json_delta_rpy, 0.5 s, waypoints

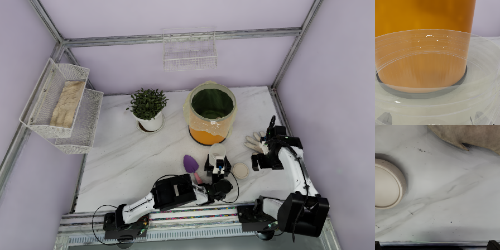R 181 -340 108, -2 0 -100, 0 -100 0, 95. L 258 -132 65, 100 -8 -5, -8 -100 1, 77. Camera -90 11 983, 51 -1 -86, -5 -100 -2

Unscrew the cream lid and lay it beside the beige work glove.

{"right": {"position": {"x": -0.2, "y": 0.1, "z": 0.0}}, "left": {"position": {"x": -25.7, "y": 2.2, "z": 9.2}, "rotation": {"roll": 0.1, "pitch": 0.8, "yaw": -1.0}, "grip": 1.00}}
